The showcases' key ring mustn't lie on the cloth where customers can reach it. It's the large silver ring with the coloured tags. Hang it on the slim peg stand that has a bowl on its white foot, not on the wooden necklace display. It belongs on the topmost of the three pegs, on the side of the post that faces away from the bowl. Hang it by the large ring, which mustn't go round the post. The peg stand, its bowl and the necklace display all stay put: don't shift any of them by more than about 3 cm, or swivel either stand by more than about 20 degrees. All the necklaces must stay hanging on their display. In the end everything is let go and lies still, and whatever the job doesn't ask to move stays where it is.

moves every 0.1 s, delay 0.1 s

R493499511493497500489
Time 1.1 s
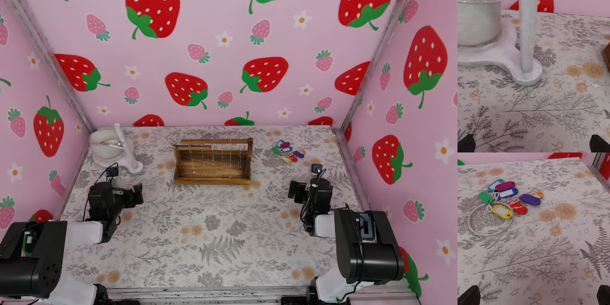C550 R575699386512546588599500487094 L414696379497547588600495506094

R485497521487494499489
R479494531482491499484
R474496532479489499490
R473509525473488499485
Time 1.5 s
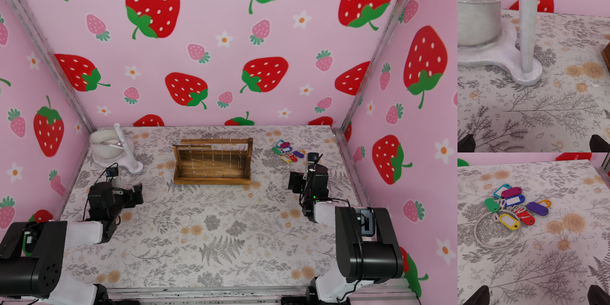C550 R572694394508552585600498491076 L414696379497547588600495506094

R473517520470488498489
R473520518470487498484
R473519517470487498489
R473519516471487498484
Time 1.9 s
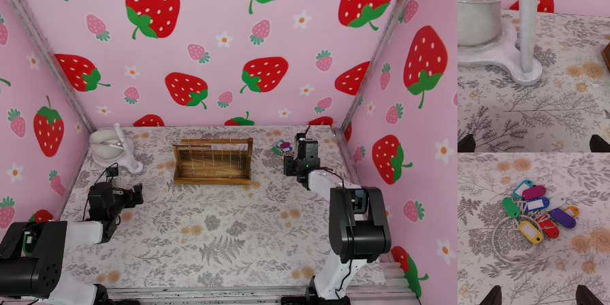C550 R565694406501569572600496502056 L414696379497547588600495506094

R472518515471487499489
R473519512472487499484
R476519507474489499489
R480518501477490499495
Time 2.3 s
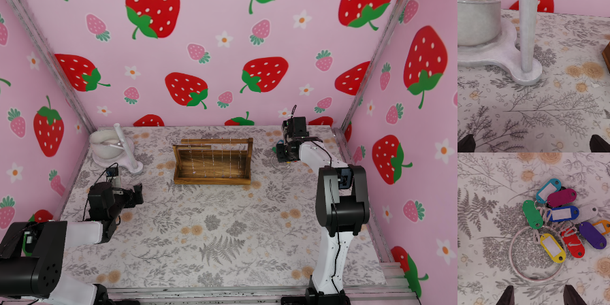C550 R558695416496582557599496512039 L414696379497547588600495506094

R486516492482493499500
R488513492484493499490
R488511494486494500489
R487508501488494500494
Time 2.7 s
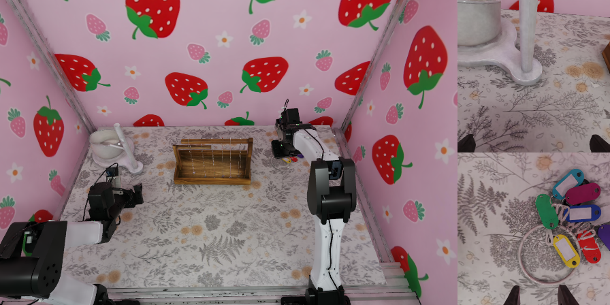C550 R554699418495591542598497519027 L414696379497547588600495506094

R487509499489494500500
R488510496489494500500
R489510496490495500500
R489509497490495500500
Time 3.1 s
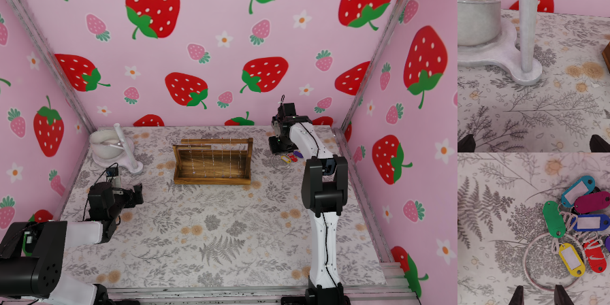C550 R552699421494593536597498523024 L414696379497547588600495506094

R489509497491495500500
R490508495492496500500
R492508491493496500500
R494507491494497501500
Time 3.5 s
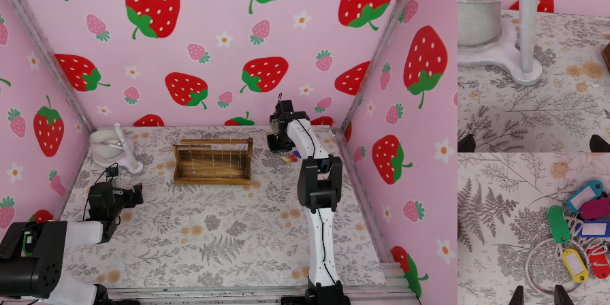C550 R551700423494595532597498525024 L414696379497547588600495506094

R494506493496497501500
R494506495497497501500
R494505496497498501500
R495505497497498500500
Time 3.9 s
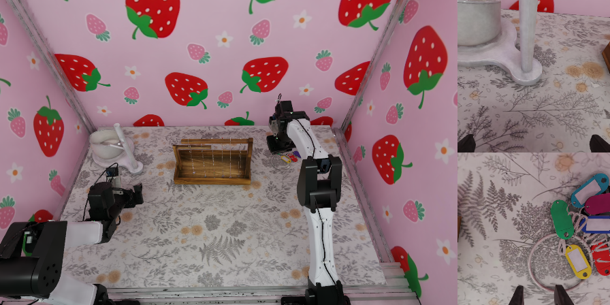C550 R550700421493595529597499526024 L414696379497547588600495506094

R496504498
R497503499
hold
hold
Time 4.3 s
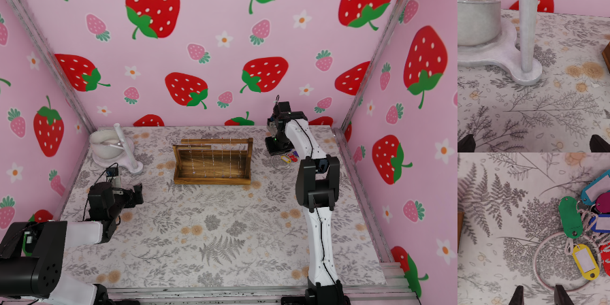C550 R549702421493596527596500527024 L414696379497547588600495506094

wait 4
R500509498499500500500
R500519496498500500500
R500527495496500500500
R499527495496500500500
R499525498
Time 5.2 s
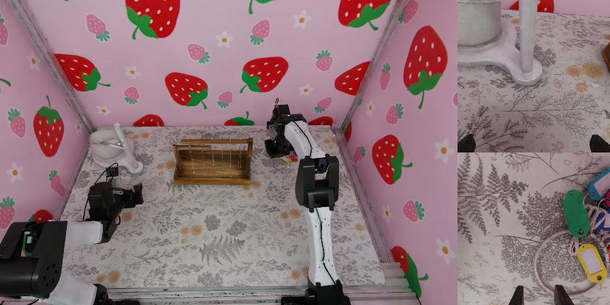C550 R549706419493597524596500527023 L414696379497547588600495506094

R499524499
R498523499
R498522500
R498518500
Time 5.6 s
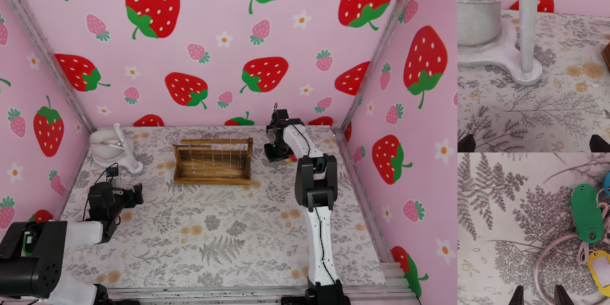C550 R549711419493597523596500528023 L414696379497547588600495506094

R498518501
R499519501
R499521500
R499521498
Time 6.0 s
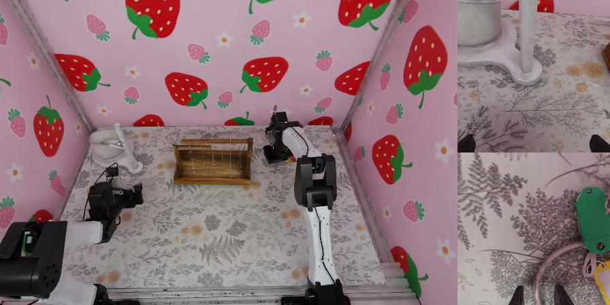C550 R549714420493597524596500528023 L414696379497547588600495506094

R499518498498500500495
R499516498498500500495
R499516496498501500495
R500516496497501499495
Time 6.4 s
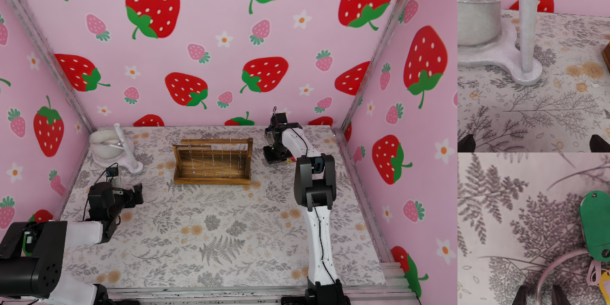C550 R548715421492597525596501528019 L414696379497547588600495506094

R500516496497501499495
R501516495497501499495
R501516495497501499495
R502516495497501499495
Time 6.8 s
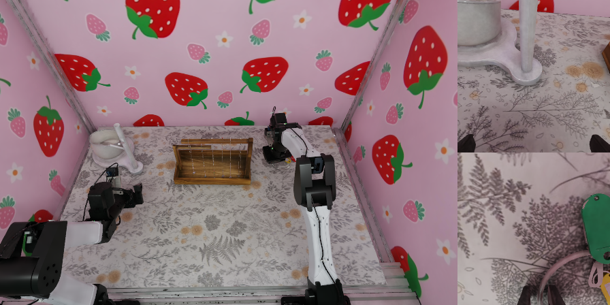C550 R548715421492596525596501528012 L414696379497547588600495506094

R503516495497501499495
R503515494496501499495
R503515493496501499495
R503515492495501499495
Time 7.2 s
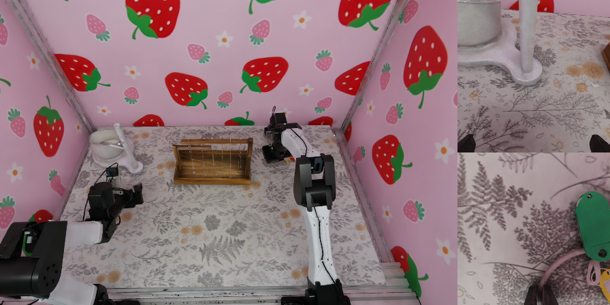C550 R548715422491596527596501528004 L414696379497547588600495506094

R503515491495500499500
R503515491495500499500
R503515491495500499500
R503515491495500499508
R503514491495500499500
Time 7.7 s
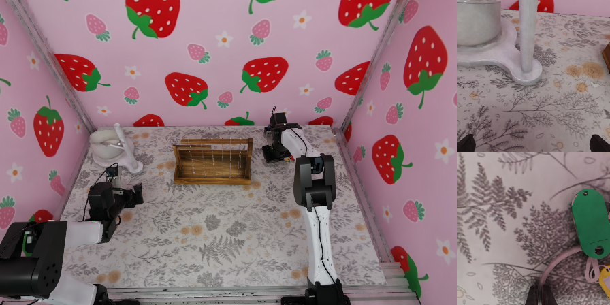C550 R548715422491596527596501528003 L414696379497547588600495506094

R503513491495500499500
R503513490495500499500
R500500500500500500500
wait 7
R501487494501500503500
R502473489502500506500
R502459484503501509500
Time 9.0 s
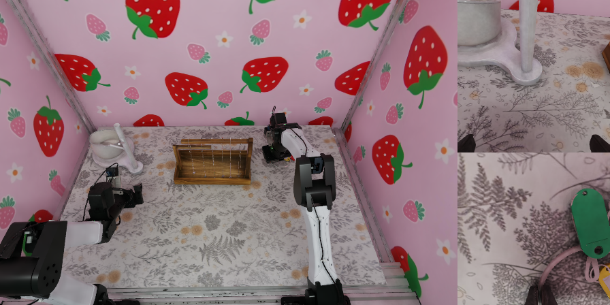C550 R547715422491596528596501528004 L414696379497547588600495506094

R501457485502500509500
R501445484505501511500
R501434484508501513500
R501422482511501515500
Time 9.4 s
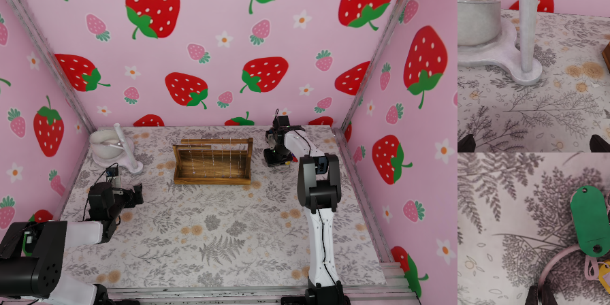C550 R547714414485596522596508528004 L414696379497547588600495506094

R500426494513501513500
R499435503513501510500
R497440495513501512500
R496441483513501515500
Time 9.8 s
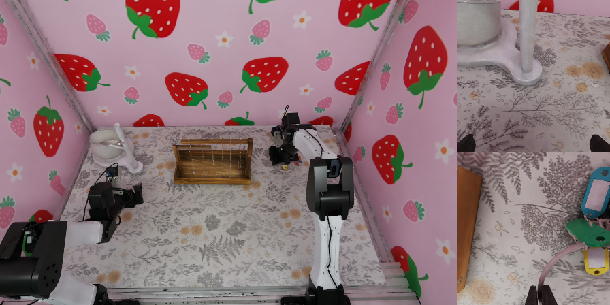C550 R548704409476594525595517527004 L414696379497547588600495506094

R497434475515502518500
R496425478519503520500 L507495497502505499493
R494425481521503521500 L514491493504511498493
R492431483520502520500 L519487491505514497500
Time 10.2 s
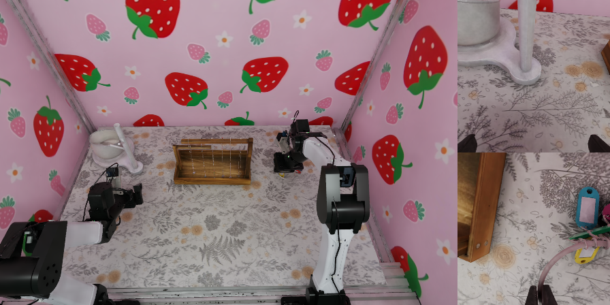C550 R548698397465590527593530524004 L415697379499548588600495505090

R491436480519501521500 L523479492508517496492
R490438478519500522500 L523475494509519496492
R491439478519500521500 L522477493509518497500
R487437478519499521500 L523477492509519497493
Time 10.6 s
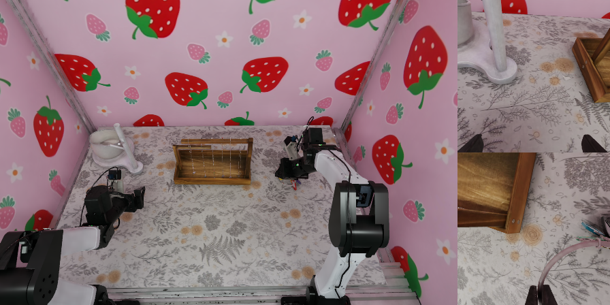C550 R546690386451580533587544522004 L421694376514544589599490490080

R483437478519499522500 L525477490509520496493
R482441479518498521500 L523477492509519496500
R478442478517497521500 L524476491510520496492
R474443478516496522500 L525476489510520497492
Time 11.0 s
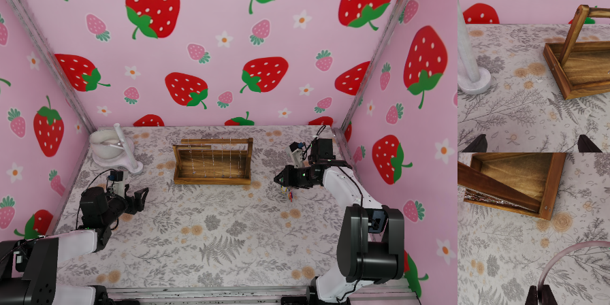C550 R542683376438568538578558524004 L427689373530538587595487473072

R474445480516495521500 L523477489510519497495
R469446480515493521500 L524475489510519497492
R464447480515492521500 L524476489510520496493
R462449480514491520500 L523477489510519496500
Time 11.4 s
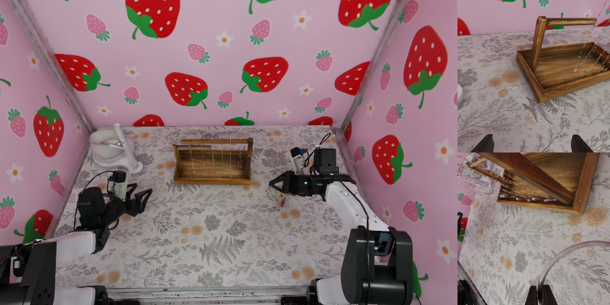C550 R536677369427555539567570526004 L434685370546532583589485456062

R460450481513490520500 L523475489511519496492
R459449484513490521500 L523474489511519497492
R459451484513490520500 L522474489511519497500
R457451485513489520500 L522473489511519497492
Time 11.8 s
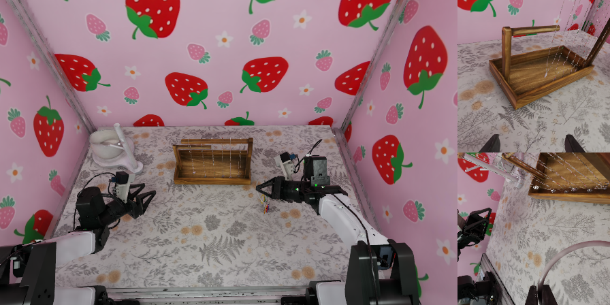C550 R524674362416543533552580529004 L440682366561526575579483441053

R456450487513488520500 L523471490512519496492
R455449488514488520500 L523470491513520496500
R455451489513488520500 L523470492513520496493
R455454490512488520500 L524472491512520496493
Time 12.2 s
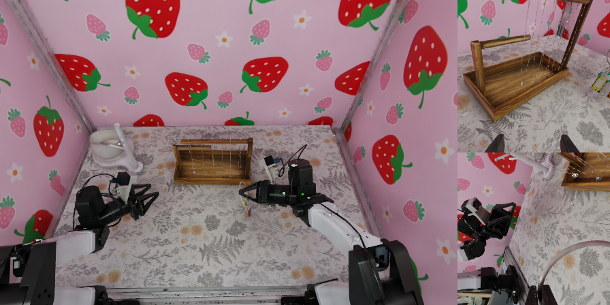C550 R510670356408530524537587533004 L445677363573518566568484429044

R455455490511488520500 L524473490511520496500
R470456493512492516500 L518478492509515497500
R471453492513492517500 L517479493509515497492
R468452491513492518500 L518479492508515497492
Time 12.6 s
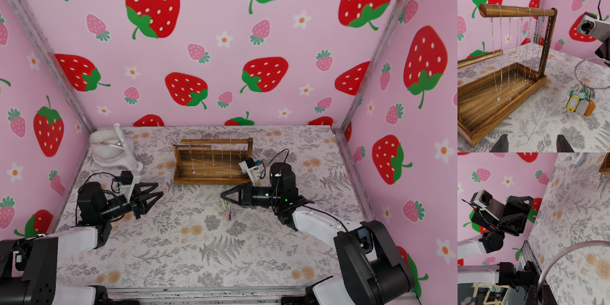C550 R497669353403519514523592532004 L451672360583511554556488418037

R462455489513490519500 L519479492508516496496
R471458491512492516500 L515480493507513497500
R478455494513495516500 L513482494506512497492
R482451496514496516500 L511483495506511497492
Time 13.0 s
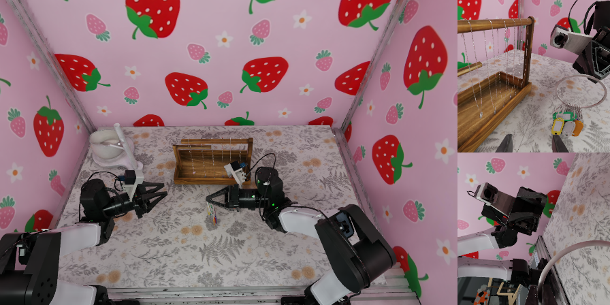C550 R486669349401510505511594531004 L456669358590507544544491411030

R481452496514496516500 L511484496506510497500
R483453498514496515500 L509486496505509498500
R486452500514498515500 L508487496504508498500
R489450500515498514500 L507487498504507498500
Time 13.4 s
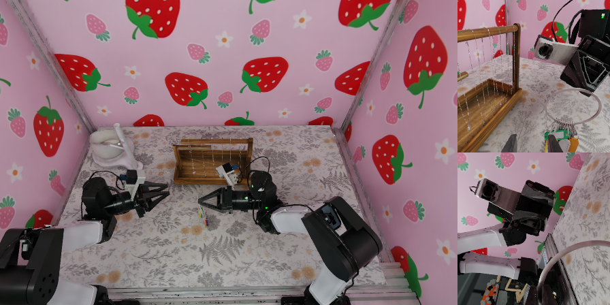C550 R480668347400504500504595530004 L459667356593503537537493407025

R490452499515498513500 L506489498503506498500
R491454500514499513500 L506490499503506499500
R491456500513499512500 L506490499503505499500
R491457499513499512500 L506490499503505499500
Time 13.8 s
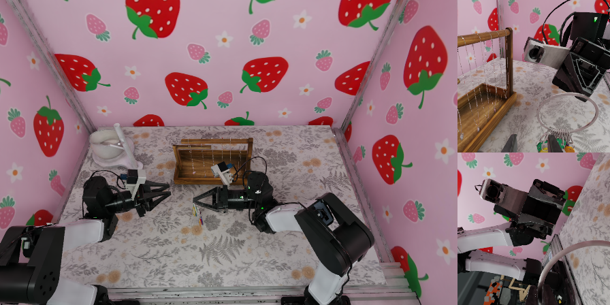C550 R477666346400499497499595531004 L460665355595502532532494406025

R494457500513500511500 L504492500503504499500
R497457501513501511500 L502493501502503499500
R500458502513501510500 L502493502502502499500
R500459502513501510500 L502493502
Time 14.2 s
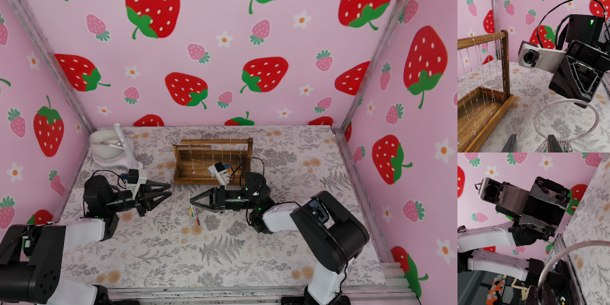C550 R475666345400497496496595531004 L461665355595501530530495405025

R500461502513501509500 L501493502
R500461502513501509500 L501495501
R500465502512501508500 L501497500
R502472500509501506500
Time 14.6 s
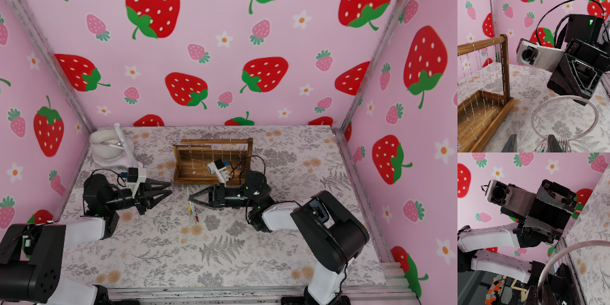C550 R474662346400494496493593535004 L461663355596500529529496404025

R502480499506501504500
R502489499504501502500
R501497500
R500502501
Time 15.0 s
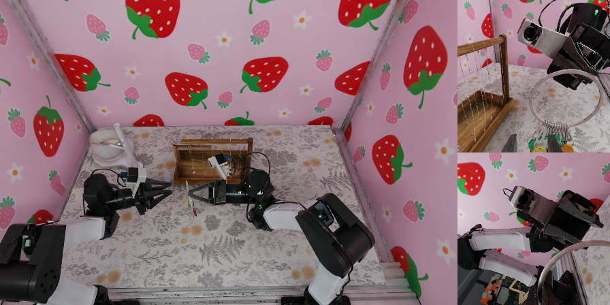C550 R475655346401489495488590542004 L461663355596500529529496404025

R500503501
R500503501
R500503500
R500503500
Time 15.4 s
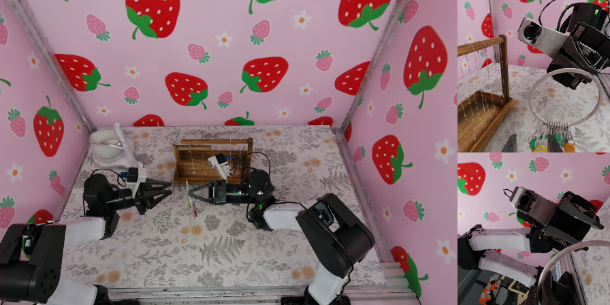C550 R475655346401489496488590543004 L461663355596500529529496404025

R500503500
R500503500
R500503500
hold
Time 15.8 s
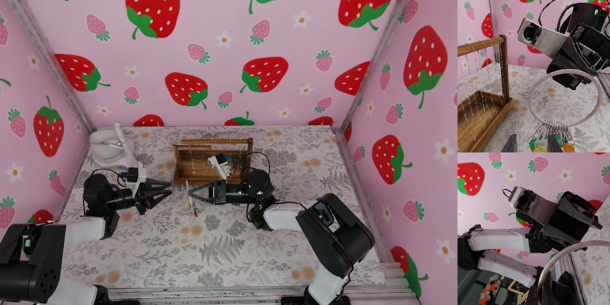C550 R475655346401489496489590542004 L461663355596500529529496404025

hold
hold
L510501505
L519502509
L522502510
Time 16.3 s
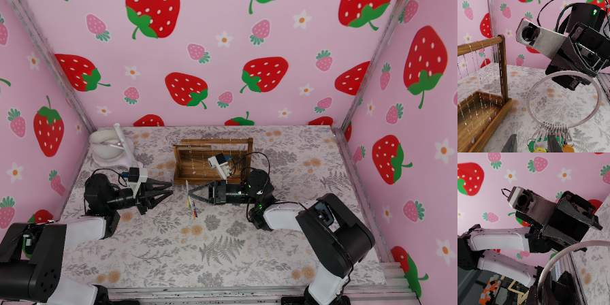C550 R474655346401490496489590542004 L463663355596500527527496404025

L518501511
L513500510501497500500
L511499510501497500500
L509499508501497500500
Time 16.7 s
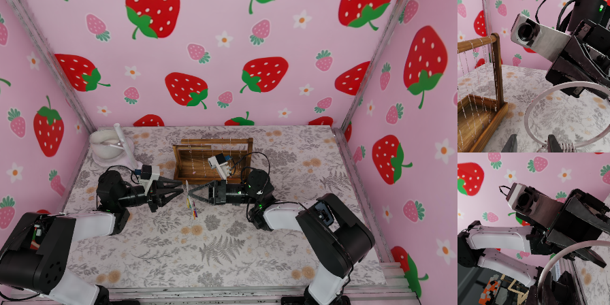C550 R474655346401490496489590542004 L470664357597501526526495403025

L508499507501497500500
L507499506
L507499506
L507499506
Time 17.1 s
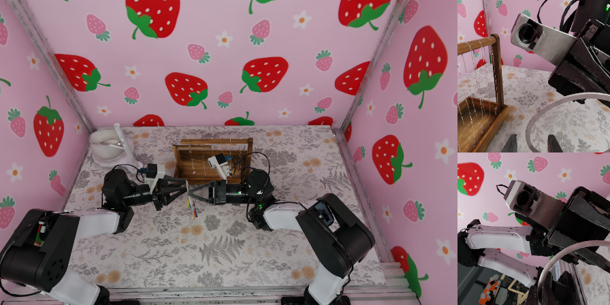C550 R474655346401490496489590542004 L473664359597501526526496404025

L506500505
L503500505501498500495
L500500504501498500495
L499499503501498500494
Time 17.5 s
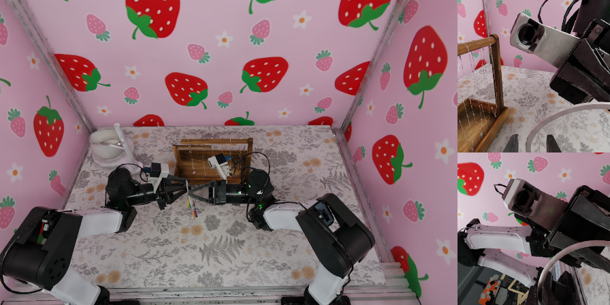C550 R474655346401490496489590542004 L475664359596501526527496404021

L499499503501498500494
L499499502501499500494
L499499502501499500494
L499499501501499500495
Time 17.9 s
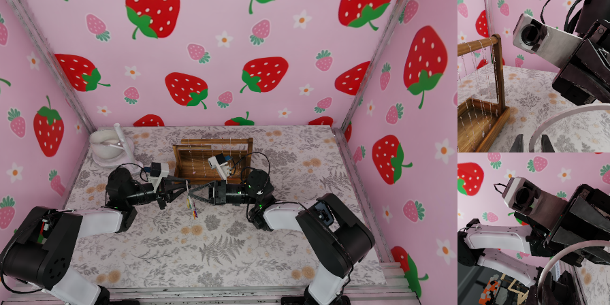C550 R475655346401490496489590542004 L475664360596501527527496404013

L500499501501499500495
L500499500500500500495
L499499500500500499495
L499500500500500500495
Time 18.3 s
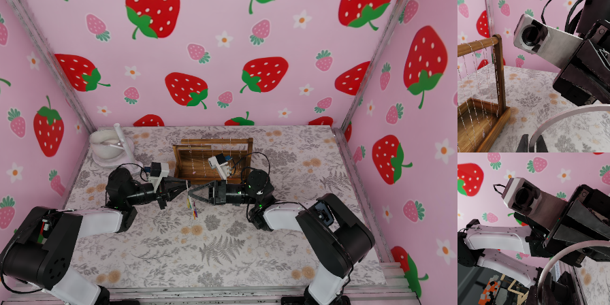C550 R475655346401490496489590542004 L475664360596501528528496404006

L500500500501500500495
hold
L500500499501500500507
hold
hold
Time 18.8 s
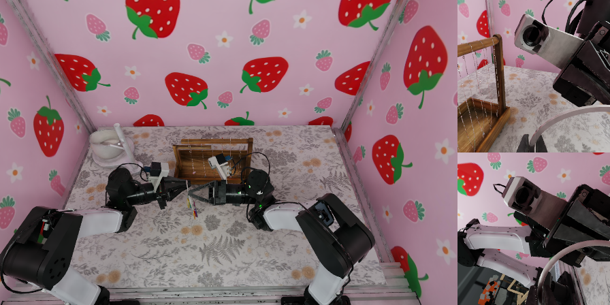C550 R475656346401490496489590542004 L475664360596501528528495404005

hold
hold
R500500500499499500520
R500500500499499500520
R500500500499500500512
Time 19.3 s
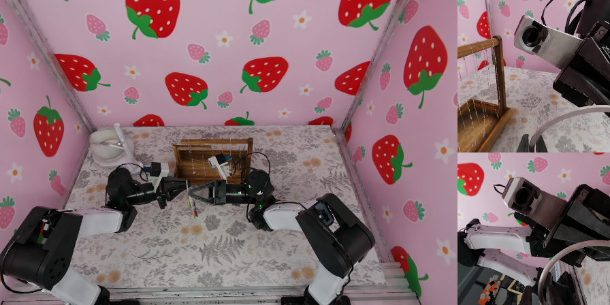C550 R475655346401489496489590542017 L475664360596500528528497404006

hold
hold
hold
R514503501 L488502502496493500500
R529505501 L476502504493486501500
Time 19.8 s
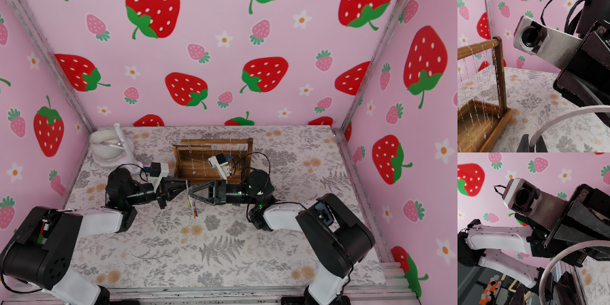C550 R475655346401489496489590542022 L475664360596500528528497404006

R542506500 L466499506492481502500
R548501500 L461493509492478502500
R532493496503498502500 L461495510491477502500
R515491493504497502500 L461502509488476502500
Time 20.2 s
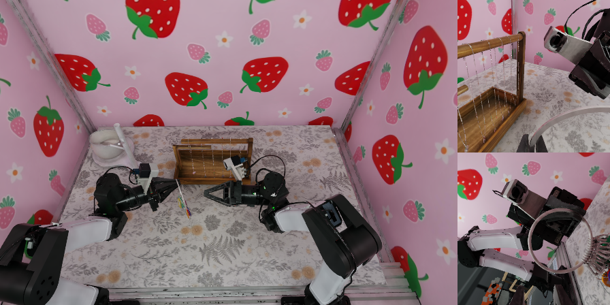C550 R487659349400490499491592539022 L466663361589503545545493411006

R504492493503497501500 L460506509486476502500
R502495493502497501500 L460506509486476502500
R501496495 L460506509486476501500
R501496497 L460508509486476501500
